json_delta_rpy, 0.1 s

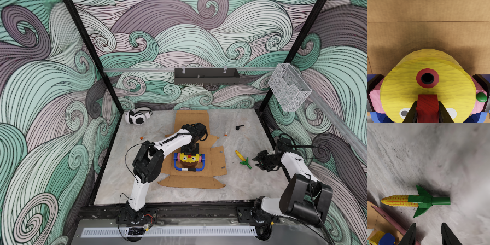R 254 -349 81, 36 27 -89, -78 -44 -45, 29. L 305 32 85, 9 0 -100, -5 -100 -1, 22. Camera -128 62 890, 65 0 -76, -1 -100 -1

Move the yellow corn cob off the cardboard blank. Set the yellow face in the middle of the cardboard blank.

{"right": {"position": {"x": 10.9, "y": 1.3, "z": 5.2}, "rotation": {"roll": -2.0, "pitch": 1.5, "yaw": -1.1}, "grip": 0.34}, "left": {"position": {"x": 0.4, "y": 0.5, "z": -0.8}, "grip": 0.00}}
